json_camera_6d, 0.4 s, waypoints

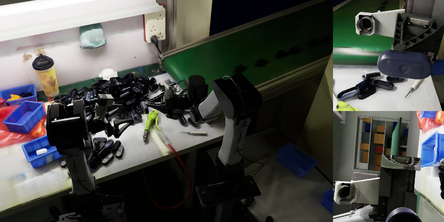R -65 -28 1150, -100 3 -2, 1 69 73, 1. L -148 12 1143, 87 -32 37, 49 57 -66, 88. Camera 935, 0 -75 -66
{"right": {"position": [-0.065, -0.028, 1.150], "rotation": [-0.034, -0.728, 0.685, 0.006, 0.685, 0.728], "gripper": 0.001}, "left": {"position": [-0.148, 0.012, 1.143], "rotation": [-0.002, -0.754, -0.657, 0.489, 0.572, -0.658], "gripper": 0.088}}

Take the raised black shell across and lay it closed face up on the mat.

{"right": {"position": [-0.069, -0.018, 1.150], "rotation": [-0.089, -0.662, 0.744, 0.004, 0.747, 0.665], "gripper": 0.000}, "left": {"position": [-0.148, 0.009, 1.146], "rotation": [-0.003, -0.761, -0.649, 0.502, 0.560, -0.659], "gripper": 0.088}}
